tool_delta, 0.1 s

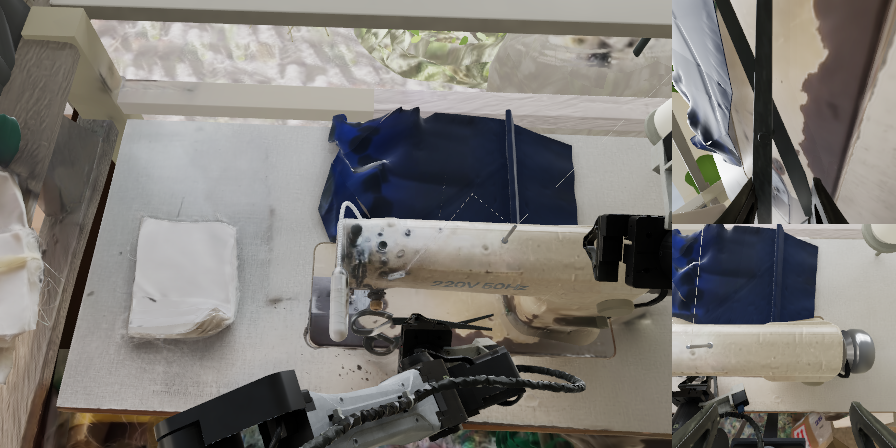R 315 506 212, 2 88 47, 100 -1 -4, 93. L 120 780 185, 0 75 67, -3 66 -75, 40. Camera 822, 0 91 42, 100 0 0

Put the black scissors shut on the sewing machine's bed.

R500500500500500500501 L518479516503502507496
